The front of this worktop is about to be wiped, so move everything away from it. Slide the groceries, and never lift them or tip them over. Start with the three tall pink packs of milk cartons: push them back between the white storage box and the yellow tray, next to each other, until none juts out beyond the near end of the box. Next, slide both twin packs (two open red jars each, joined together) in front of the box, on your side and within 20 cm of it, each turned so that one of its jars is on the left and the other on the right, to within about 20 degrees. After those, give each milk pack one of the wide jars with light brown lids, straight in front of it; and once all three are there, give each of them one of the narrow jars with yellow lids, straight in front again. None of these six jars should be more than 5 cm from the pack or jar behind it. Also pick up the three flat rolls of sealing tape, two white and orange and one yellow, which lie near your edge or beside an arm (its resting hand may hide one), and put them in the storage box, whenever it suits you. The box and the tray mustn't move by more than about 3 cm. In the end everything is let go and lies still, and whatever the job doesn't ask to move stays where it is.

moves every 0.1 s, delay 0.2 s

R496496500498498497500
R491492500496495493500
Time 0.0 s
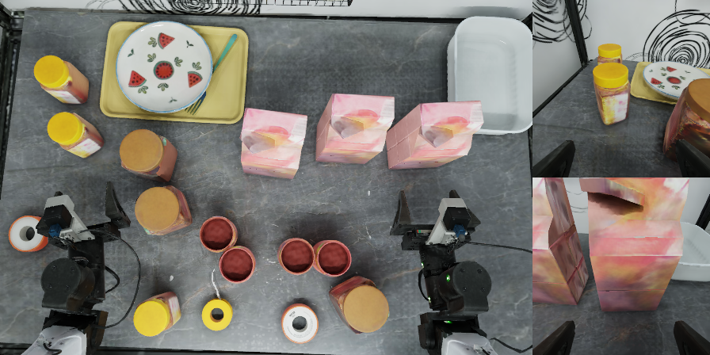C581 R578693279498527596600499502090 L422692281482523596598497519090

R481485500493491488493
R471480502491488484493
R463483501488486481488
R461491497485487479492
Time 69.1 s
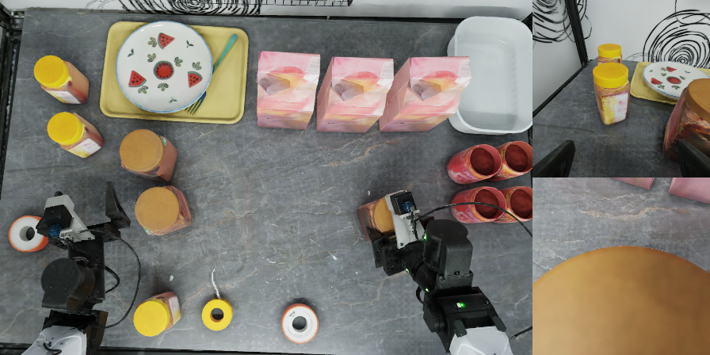C581 R563706267479581554595502532072 L422692281482523596598497519090

R517499534500505498500
R514499529500505498500
R516499532500505498500
R516499531499505498500
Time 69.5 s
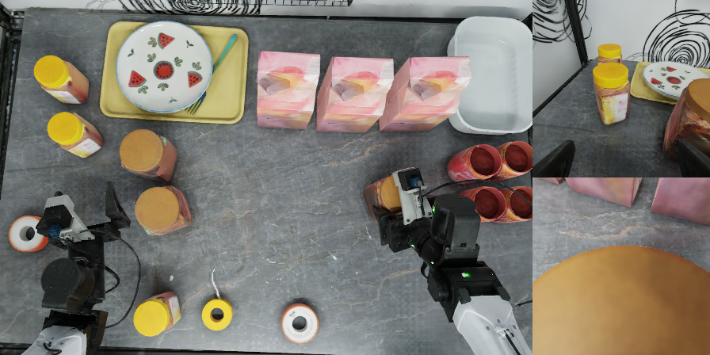C581 R567706277481581555596502529072 L422692281482523596598497519090

R515499530499505498500
R515499527500505498500
R513500522499504498500
R512500522499504499500
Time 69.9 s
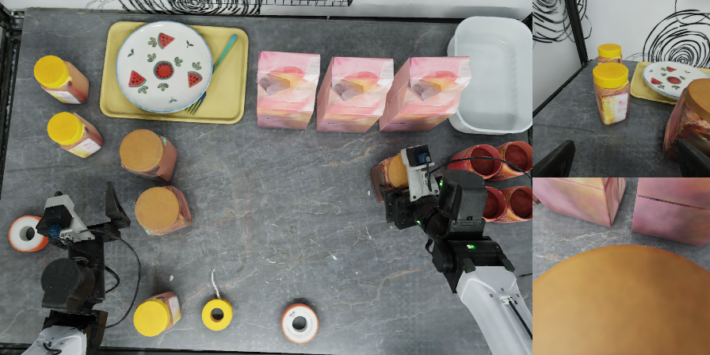C581 R570706286483581556596502526072 L422692281482523596598497519090

R512500521499504499500
R511500516499504499500
R509500513499504499500
R509500512499504498500
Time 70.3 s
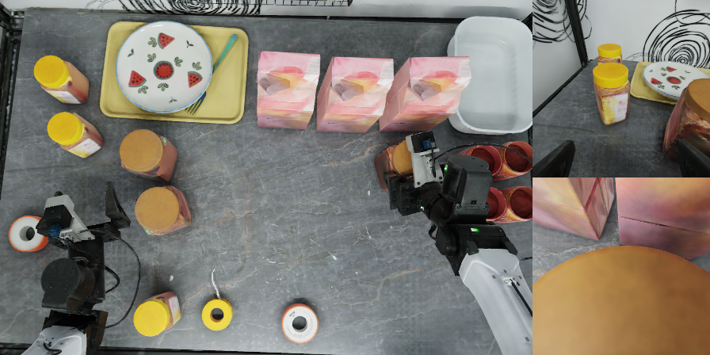C581 R572705291484581556597502525072 L422692281482523596598497519090

R509500513499504498500
R509500513500504498500
R510500513500504499500
R509500511500503499500
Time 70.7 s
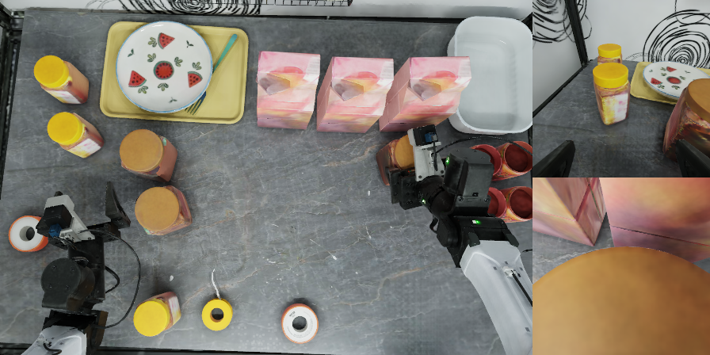C581 R573705294485582556597502524072 L422692281482523596598497519090

R508500510500503499500
R507500507500503499500
R507500506499503499500
R507500506499503499500
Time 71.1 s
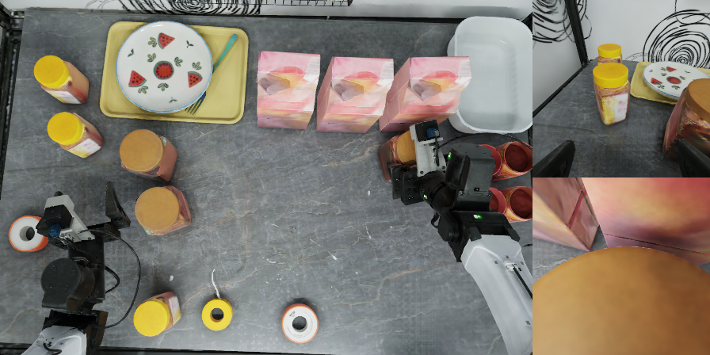C581 R574705296485581556597502523072 L422692281482523596598497519090

R507500506499503499500
R506500504
R505500502
R504500502
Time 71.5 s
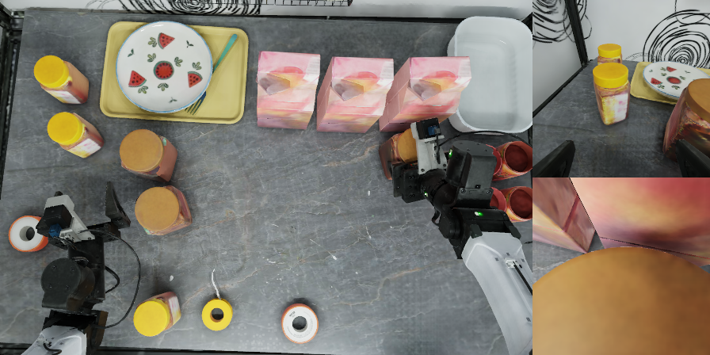C581 R575706297485582556597502523072 L422692281482523596598497519090

R504500501
R503500501
R503500500
R503500500
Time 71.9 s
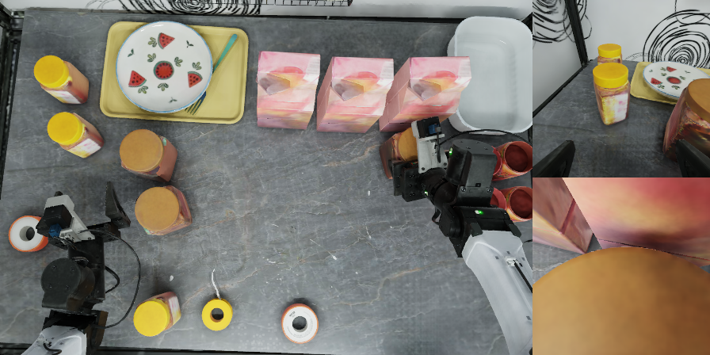C581 R575705297486582556598502522072 L422692281482523596598497519090

R503500500
R503500500
R500498500501500500518 L500490494497501500500
R496496500501499500518 L500480489494502499500
R496485495501498501511 L500465477490503499500
R493473490501497502500 L501462469485504499500
R494460484501496502500 L500473460477504499500
